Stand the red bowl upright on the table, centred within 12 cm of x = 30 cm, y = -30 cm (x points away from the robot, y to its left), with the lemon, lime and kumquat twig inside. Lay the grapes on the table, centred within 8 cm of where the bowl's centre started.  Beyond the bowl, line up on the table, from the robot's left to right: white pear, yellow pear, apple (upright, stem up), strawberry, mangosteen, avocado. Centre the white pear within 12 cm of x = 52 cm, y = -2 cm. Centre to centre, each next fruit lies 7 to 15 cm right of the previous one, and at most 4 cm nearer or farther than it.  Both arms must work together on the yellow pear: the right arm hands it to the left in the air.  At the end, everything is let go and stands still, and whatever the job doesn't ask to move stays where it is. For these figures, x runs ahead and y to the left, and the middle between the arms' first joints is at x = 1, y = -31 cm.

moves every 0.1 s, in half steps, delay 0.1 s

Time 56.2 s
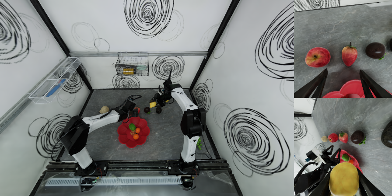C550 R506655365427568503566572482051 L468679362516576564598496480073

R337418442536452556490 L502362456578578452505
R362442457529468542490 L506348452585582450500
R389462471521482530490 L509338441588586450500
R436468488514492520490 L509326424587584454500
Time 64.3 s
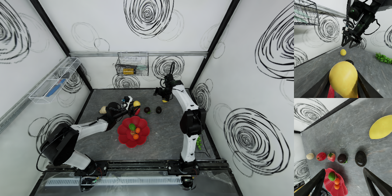C550 R525658386465587535589542485089 L483647359580510558559494420049

R643574607516558431500 L500496500
R625552588515546444500
R596524554511534461500 L500496500
R571504531510524474500
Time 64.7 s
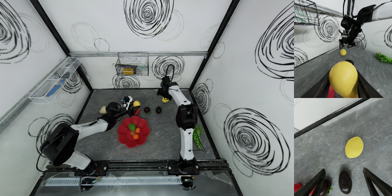C550 R539672400499590543593517467089 L483647359580510558559495420049

R552494514506518481500
R541496508505514486500 L500496500
R537498506502512489500
R536498505502510489500
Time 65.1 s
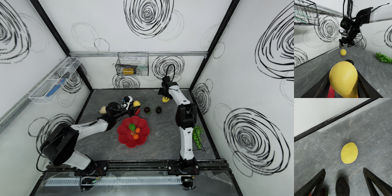C550 R543672403506589546592513463089 L483647359580510558559495420049

R531500504501510490500
R523502502501508493500
R513502501
R503504500
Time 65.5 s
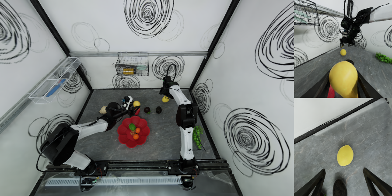C550 R547671404512588547591509459089 L483647359580510558559495420049

R499506499
R499506499
R499506499
R499506499
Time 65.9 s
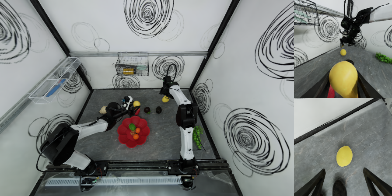C550 R547671404513587547591509459089 L483647359580510558559495420049

R497506497
R497506497
R498506496
R498506496
R498506496
R498506496
R499504499
R499500499
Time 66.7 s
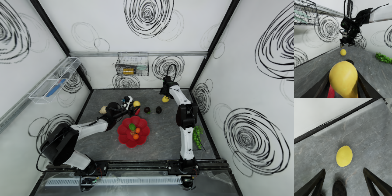C550 R547671404513588547591509459089 L483647359581510558559495419049

hold
R502532510 L474512509496490502490
R507562519499502501500 L449524518492480506490
R509598529 L405550531482458514490
R511616536 L369568547473436521490
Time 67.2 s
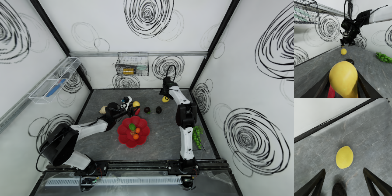C550 R548676405513588546591509458089 L480648359579512561562494421049

R506600535 L349582552465420527490
R501572535506498503500 L342594554458410532490
R497530530509498502500 L339604551454404534490
R497504524510498501500 L334608547450400535490
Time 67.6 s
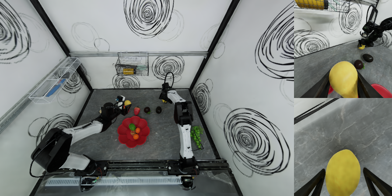C550 R549694408513589543590507457089 L460656367551528582586495449049

R499494516507498501500 L328602548451398534490
R499496510 L324598549454396534490
R500498506 L329624541454400534490
L340644529455404532490
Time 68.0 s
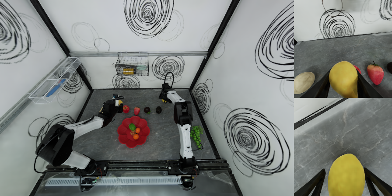C550 R548694410513588546590509458089 L439668376506549587600503492049

R500500503 L380644514463428526490
L415630502474448520490
R501502501500498500460 L446596495487466512490
R501502501500500500460 L463566499496478507490
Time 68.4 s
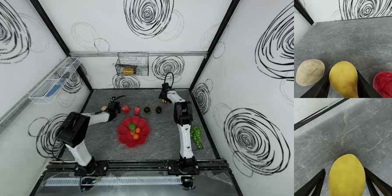C550 R548694410512588546590509458080 L424690379474563573597517520049

R501502501500500500460 L472534504502484504490
R500502500500500500460 L476518503503486505490
R500474497500500500460 L477516498500486506490
R500446492500500500460 L478520494497488506490
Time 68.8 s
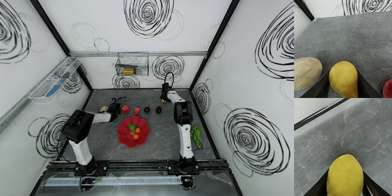C550 R548694410512588546590510458063 L423694380471562573596517523049

R499400486 L478524491496488504490
R499354480 L478524491496490504490
R498336482 L481520491496490504517
R497338476 L487510494496494504517
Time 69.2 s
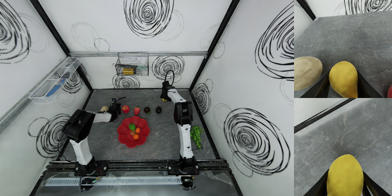C550 R549688410512589544590508458063 L421695380468561572595518526050

R497376473 L498486485496496502515
R499412475 L509466475
R497438476 L526424459494502500500
R498446482 L538382445497504497500
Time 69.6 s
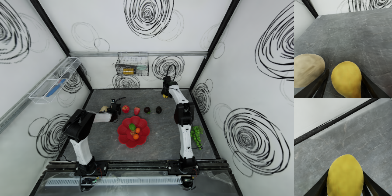C550 R549676409512589544590508458063 L420695378465562570594520529065

R497444489506500500490 L553348435492516491500
R495440493508500500490 L555342426484524485500
R496442496510500501490 L516380401473534482500
R499448499510500501490 L484426373462542479500
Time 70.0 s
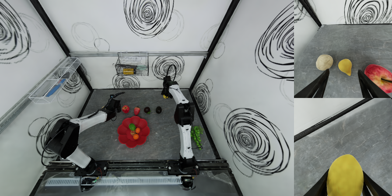C550 R549675407513590543590507458063 L427671372473562573596514523065

R499468501507500501490 L448482346456548480520
R499494501 L426518334452552481520
R500514500 L442536352458550484510
R500518500 L472530378467548486500
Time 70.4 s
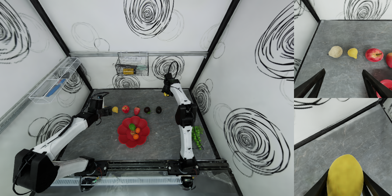C550 R549667407512587548590510458063 L413661353489573568599505511084

R500518500 L508524422477540490500
R500518500 L527522449483534492500
R500518500 L531516469488526495500
R500518500 L524512476493520496500
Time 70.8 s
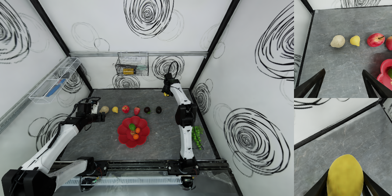C550 R549667407512587548590510458063 L409663343499579561600502499085

R500518500 L521510479496516496500
R500516500 L520508480496514496500
R500516500 L515504484496510496500
R500516500 L509500492499506499500
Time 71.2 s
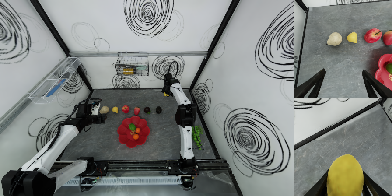C550 R549667407512587548590510458063 L411665341504581559600500493085

R500516500 L504498496
R500514500
R500508500
R499504499
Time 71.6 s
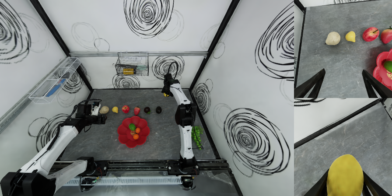C550 R549669407512588546590510458063 L412664340505581559600500491085

hold
hold
hold
R499494501
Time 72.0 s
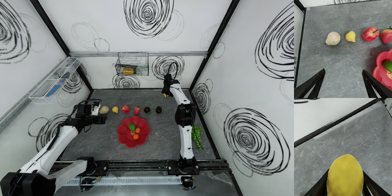C550 R549670407512588546590509458063 L412664340505581559600500491085

R499496501
R488470489501492499490
R475446477501482499490
R452404454501462499490
R434360433503444500490
R413330411506428503490
R401318398510420504490
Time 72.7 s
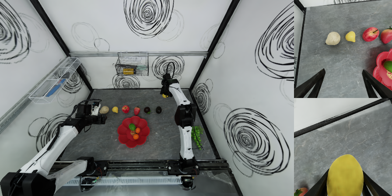C550 R543665401506590543596507473063 L412664340505581559600500491085

R387352380510412504490
R379396368506408503490
R373444360500402500490
R373470363500400500490
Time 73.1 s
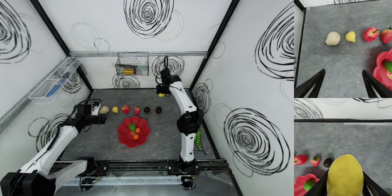C550 R526645385487588545599508514063 L412664340505581559600500491085

R372480364501398501490
R374478365503396503490
R372466367507396507490
R373464363506394508490
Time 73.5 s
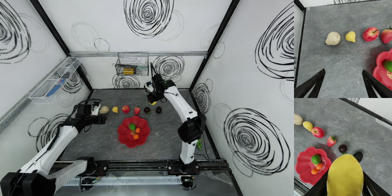C550 R506646365469590531580508559063 L412664340505581559600500491085

R379470357503394505490
R383474352500396506490
R387488353500398506490
R387500359499400507490
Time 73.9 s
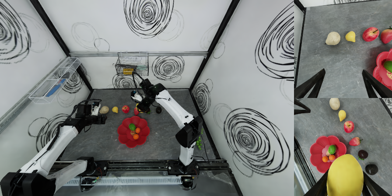C550 R486645345457589512540507591063 L412664340505581559600500491085

R400546375497402506490
R409582389495406503490
R431616412496410502490
R442638430496414504490
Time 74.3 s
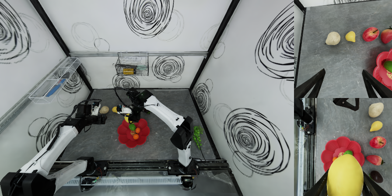C550 R470653326457589490493508599063 L412664340505581559600500491085

R459650450497420506490
R470652465498424509490
R476630476498440511490
R479610479498456511490
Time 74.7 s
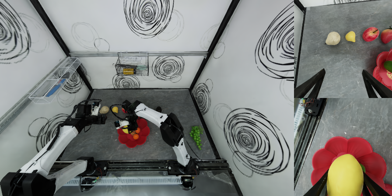C550 R465679320466590473457511590063 L412664340505581559600500491085

R483570480498472511490
R485540478496482513490
R489516482495490509490
R492504482492494506490
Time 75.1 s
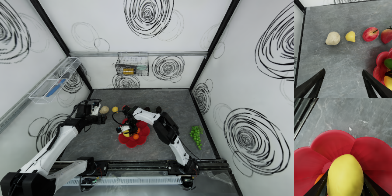C550 R463692319467590471445507584063 L412664340505581559600500491085

R498500482492494503490
R500502479490496502490
R504502477489496501490
R506502476487496499490
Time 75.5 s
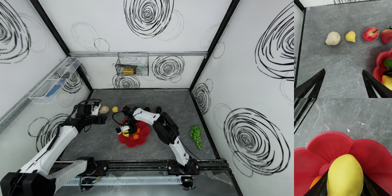C550 R462693320465590472445505583063 L412664340505581559600500491085

R504500477490496499520
R505500483491498498520
R508484491494498497518
R511470502
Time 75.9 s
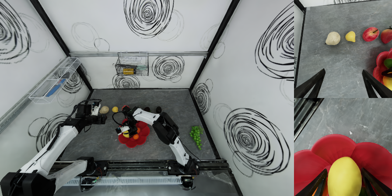C550 R462692317465588469443507582081 L412664340505581559600500491085

R517430517
R517390532
R520376537
R530380532
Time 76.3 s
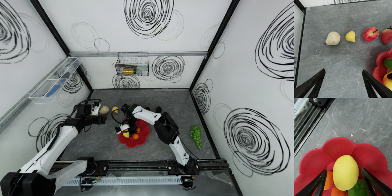C550 R462684318466588467442508581081 L412664340505581559600500491085

R532420518
R526452504
R520476499
R512478505
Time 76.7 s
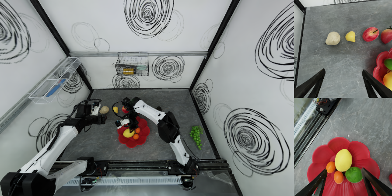C550 R465674321466588466442509581081 L412664340505581559600500491085

R508478509
R505478512
R502480513504502504500
R503484511
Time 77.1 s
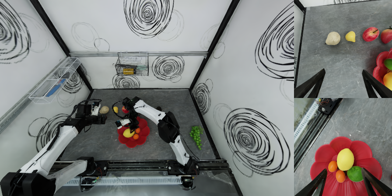C550 R466673321467588465442510581081 L412664340505581559600500491085

R502488507
R500488503
R500490500
R500490500
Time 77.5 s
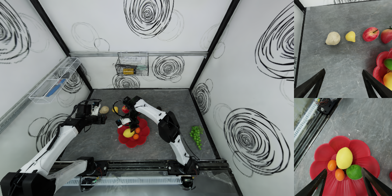C550 R466673322467588466443510581081 L412664340505581559600500491085

R500490500
R500494500
hold
hold
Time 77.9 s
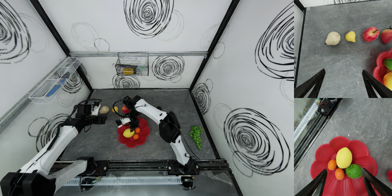C550 R466671322466588467442508581081 L412664340505581559600500491085

hold
hold
hold
hold
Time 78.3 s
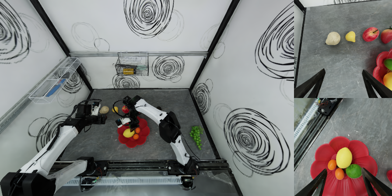C550 R466671322466588467442508581081 L412664340505581559600500491085

hold
hold
hold
hold
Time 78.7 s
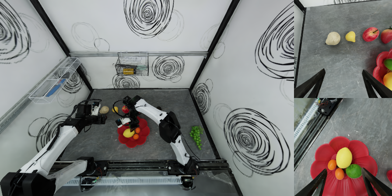C550 R466671322466588467442508581081 L412664340505581559600500491085

hold
hold
hold
hold
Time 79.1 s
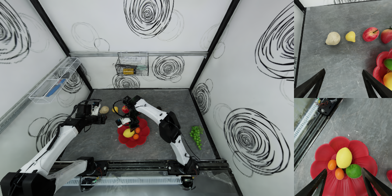C550 R466671322466588467442508581081 L412664340505581559600500491085

done
